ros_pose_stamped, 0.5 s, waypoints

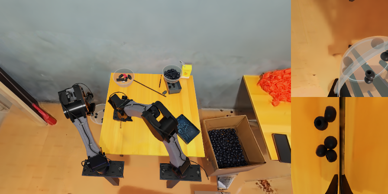R 296 142 16, 26 23 -94, 4 -97 -23, 7. L 350 354 -68, -1 -16 -99, 3 -99 16, 3. Camera -187 -27 1000, 54 2 -84, 5 -100 0
right_pose: {position: {x: 0.2959, y: 0.1415, z: 0.0156}, orientation: {x: -0.984, y: -0.004, z: -0.134, w: 0.116}}
right_gripper: {position: 0.0068}
left_pose: {position: {x: 0.3503, y: 0.3542, z: -0.0676}, orientation: {x: 0.997, y: 0.014, z: -0.006, w: 0.080}}
left_gripper: {position: 0.0033}

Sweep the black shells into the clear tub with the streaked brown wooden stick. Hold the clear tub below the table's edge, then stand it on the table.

right_pose: {position: {x: 0.2927, y: 0.2114, z: 0.0106}, orientation: {x: -0.985, y: 0.006, z: -0.124, w: 0.124}}
right_gripper: {position: 0.0000}
left_pose: {position: {x: 0.3503, y: 0.3542, z: -0.0676}, orientation: {x: 0.997, y: 0.014, z: -0.005, w: 0.082}}
left_gripper: {position: 0.0000}
